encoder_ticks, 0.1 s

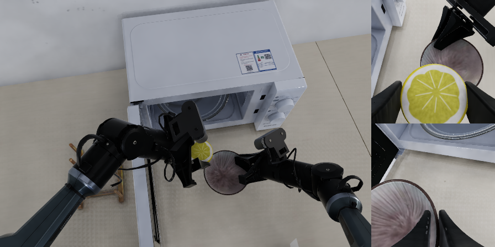R joints -18 79 -30 74 47 -89, 290 -234 139, 52 55 -65, 39 -83 -40, 7. L joints -44 112 -105 -29 59 48, 295 -119 245, 5 -62 -78, -100 -9 1, 60. Camera 77 -49 886, 41 -7 -91, -18 -98 0
1843,2943,1712,2886,2579,1036,7,1544,3324,851,1716,2723,2595,60

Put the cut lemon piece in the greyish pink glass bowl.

1843,2943,1712,2886,2579,1038,0,1491,3382,854,1683,2663,2657,48
